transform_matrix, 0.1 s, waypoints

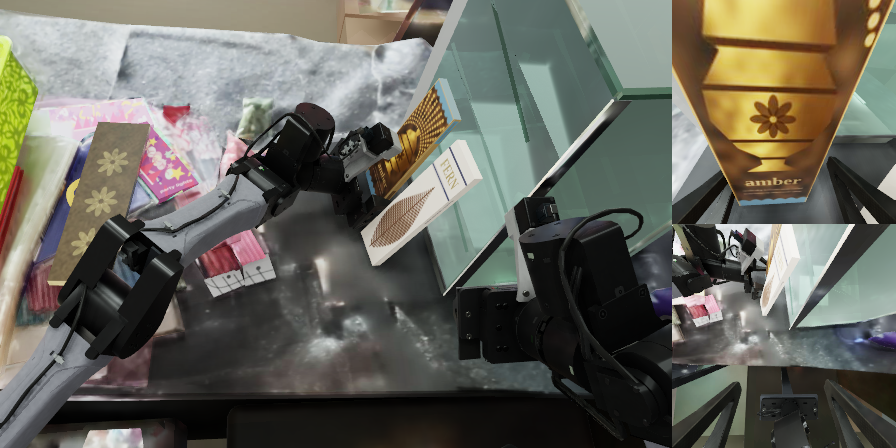R 180 -273 267, 51 -4 -86, 3 -100 6, 91. L 459 -234 39, 8 -94 -32, -99 -11 7, 91. Camera -11 3 830, 44 -17 -88, -6 -99 15
right matrix: 0.860 0.029 0.509 0.180 0.055 -0.998 -0.036 -0.273 0.507 0.059 -0.860 0.267; gripper: 0.091
left matrix: 0.100 -0.992 0.078 0.459 -0.311 -0.106 -0.944 -0.234 0.945 0.070 -0.320 0.039; gripper: 0.091

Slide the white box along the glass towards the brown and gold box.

right matrix: 0.860 0.033 0.509 0.181 0.056 -0.998 -0.031 -0.273 0.507 0.055 -0.860 0.267; gripper: 0.092
left matrix: 0.010 -0.993 0.117 0.477 -0.241 -0.116 -0.964 -0.199 0.971 -0.019 -0.240 0.080; gripper: 0.092
